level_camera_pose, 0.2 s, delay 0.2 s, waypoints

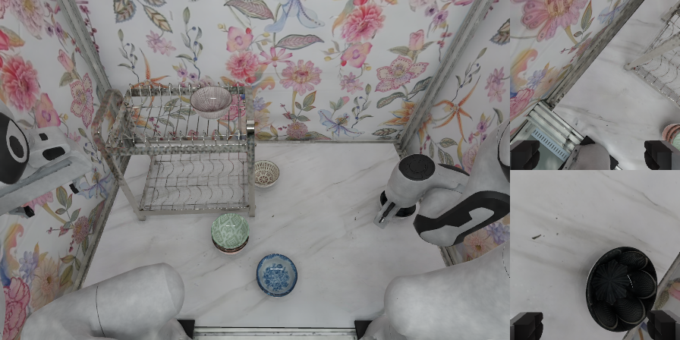R 436 760 490, 25 94 25, 66 -35 67, 76. L -415 494 331, 0 100 0, 77 0 64, 78. Camera 880, 0 77 64, 100 0 0
R609690373525594525566465567076 L396623333500600500577500564078

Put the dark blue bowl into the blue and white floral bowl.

R611704375524594524567466566078
